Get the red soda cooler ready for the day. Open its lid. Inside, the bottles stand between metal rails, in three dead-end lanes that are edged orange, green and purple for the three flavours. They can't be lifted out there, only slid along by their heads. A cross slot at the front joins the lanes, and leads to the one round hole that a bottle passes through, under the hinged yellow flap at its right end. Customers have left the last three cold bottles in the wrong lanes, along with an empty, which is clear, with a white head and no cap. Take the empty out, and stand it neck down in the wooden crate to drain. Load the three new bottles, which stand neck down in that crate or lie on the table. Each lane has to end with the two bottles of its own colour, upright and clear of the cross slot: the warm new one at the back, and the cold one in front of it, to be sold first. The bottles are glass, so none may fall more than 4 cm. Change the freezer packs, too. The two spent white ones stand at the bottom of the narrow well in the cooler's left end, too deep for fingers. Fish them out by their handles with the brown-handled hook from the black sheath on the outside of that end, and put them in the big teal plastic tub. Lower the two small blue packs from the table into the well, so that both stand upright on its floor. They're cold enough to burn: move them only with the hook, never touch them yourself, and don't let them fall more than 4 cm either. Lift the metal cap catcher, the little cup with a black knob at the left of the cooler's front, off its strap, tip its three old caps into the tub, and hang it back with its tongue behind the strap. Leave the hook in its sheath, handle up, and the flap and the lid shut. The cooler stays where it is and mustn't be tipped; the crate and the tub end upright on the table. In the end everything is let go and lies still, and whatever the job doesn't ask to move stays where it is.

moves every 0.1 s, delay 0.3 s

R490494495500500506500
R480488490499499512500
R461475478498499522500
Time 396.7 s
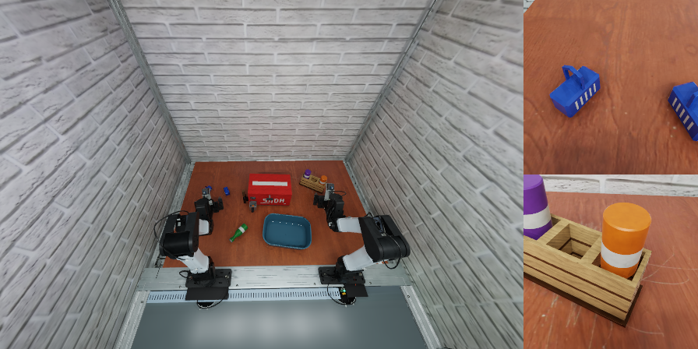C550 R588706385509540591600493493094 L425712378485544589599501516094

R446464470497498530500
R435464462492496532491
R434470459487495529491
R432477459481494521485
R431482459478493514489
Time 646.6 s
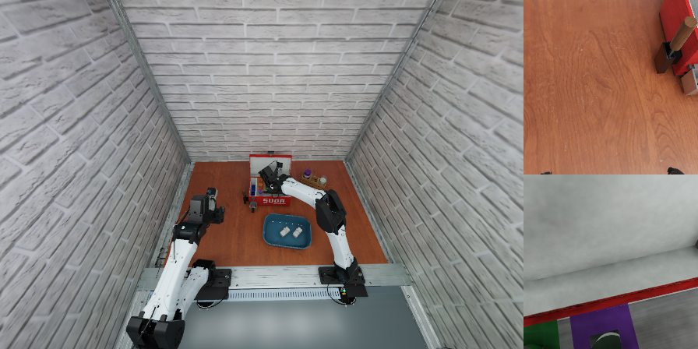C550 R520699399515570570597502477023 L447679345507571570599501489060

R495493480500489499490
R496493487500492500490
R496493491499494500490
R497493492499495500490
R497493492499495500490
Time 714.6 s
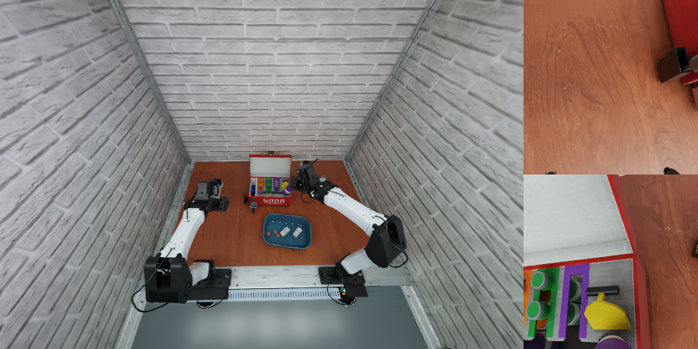C550 R540677384480568571595531497023 L448691361516581556598492483056

R498483495503499507490
R498488496502499505490
R498496499501499503490
R498501500
R499502501
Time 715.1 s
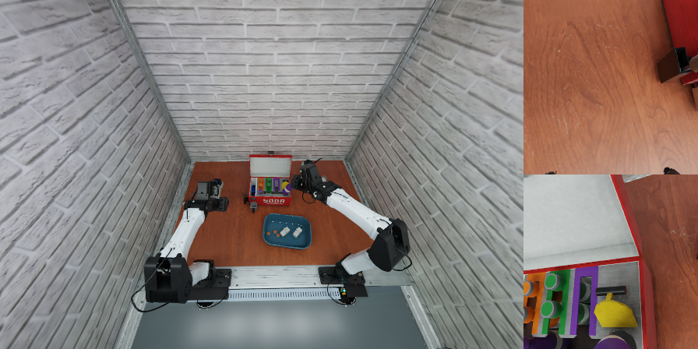C550 R540673383477565572593536498023 L448691361516581556598492483056

R499499502
R499498503
R499498502
R500498502
hold
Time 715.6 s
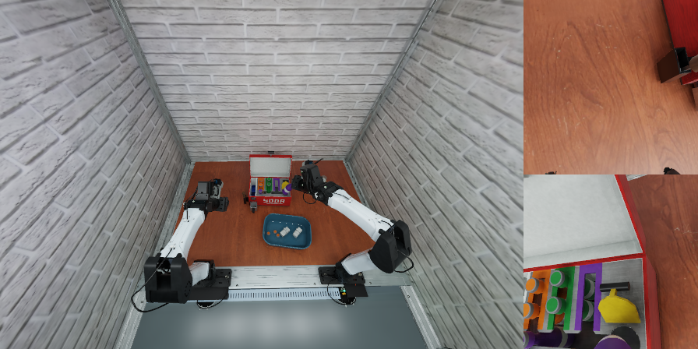C550 R540673382475565572593537499023 L448691361516581556598492483056

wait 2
R500505500
R501510499
R501514499
R501515499
R500511500
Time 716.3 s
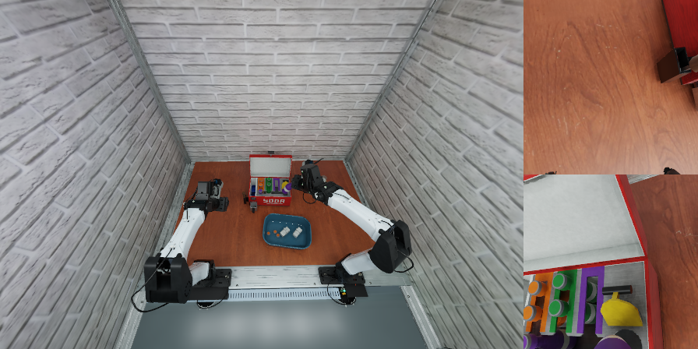C550 R540672383474564573592538499023 L448691361516581556598492483056

R500508501
R500506501
R501505500
R504505499499500496490
R508505499499500493490
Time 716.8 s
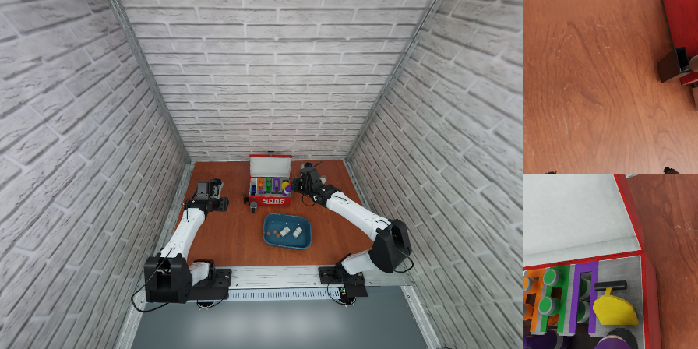C550 R540677383474564573592538499023 L448691361516581556598492483056

R503507499499500489490
R498509499498500486490
R494510500498500485490
R491511500497500484490
R495508500498500488490
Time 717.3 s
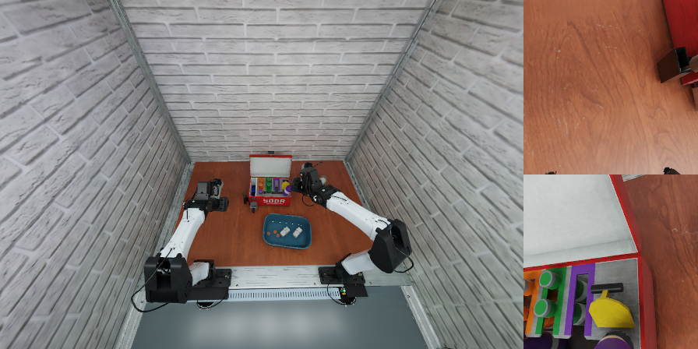C550 R541677383477564573594535499023 L448691361516581556598492483056

R499506499498500491490
R501504498498500494490
R502503499498500494490
R502503499498500494490
R502503499498500495490
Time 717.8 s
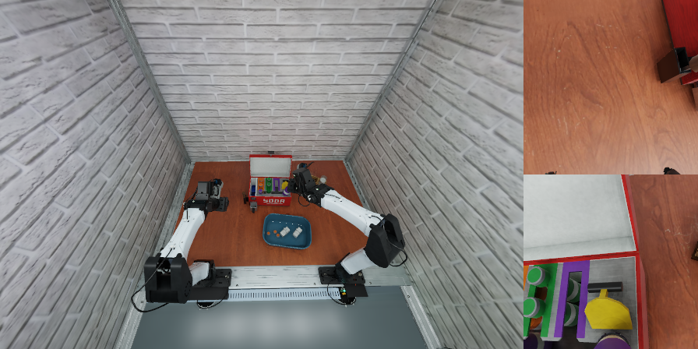C550 R538679384483566573597526499023 L448691361516581556598492483056

R502504498498500495490
R502504498498500496490
R503504498499501497490
R503504498
R503504498
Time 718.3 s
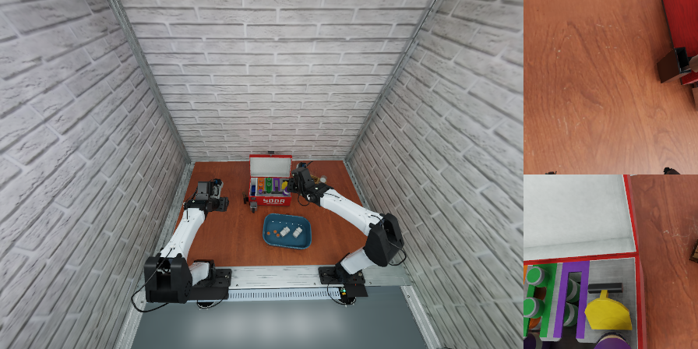C550 R538679384485567573597524499023 L448691361516581556598492483056

R504504498
R504504498
R500508501498501496490
R497513503498501493490
R494517504498501490490
R492518504499501488490
